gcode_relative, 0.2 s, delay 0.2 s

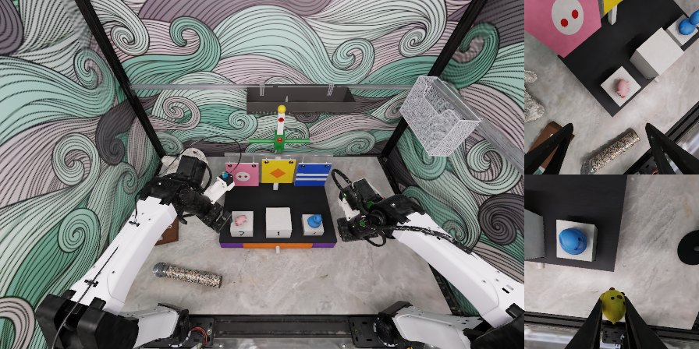R 243 -206 155, 26 4 -97, 13 -99 -1, 30. L 289 192 210, 32 -32 -89, -67 -74 2, 96. Camera -55 59 792, 65 0 -76, 0 -100 0

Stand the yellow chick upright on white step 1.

T1 G91 G1 X15.4 Y47.2 Z6.3 A-0.1 B-0.2 C9.8 S25.9
T2 G91 G1 X0.0 Y0.0 Z0.0 A0.1 B0.2 C-0.2 S96.6
